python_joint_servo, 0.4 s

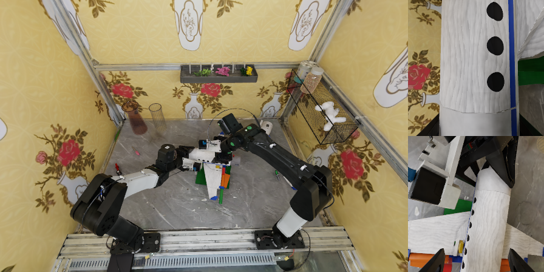R joints 35 96 90 -57 -16 -55, 309 -36 218, 21 48 -85, 97 -1 23, 70. L joints -27 90 39 24 15 82, 363 71 140, 65 -63 -43, -48 9 -87, 68. Camera -109 17 849, 64 -1 -77, -2 -100 0
right.servo_j([0.605, 1.680, 1.572, -0.994, -0.278, -0.953])
right.gripper.move(0.070)
left.servo_j([-0.470, 1.577, 0.683, 0.418, 0.270, 1.428])
left.gripper.move(0.068)

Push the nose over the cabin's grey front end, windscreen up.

left.servo_j([-0.476, 1.578, 0.687, 0.418, 0.274, 1.429])
left.gripper.move(0.086)
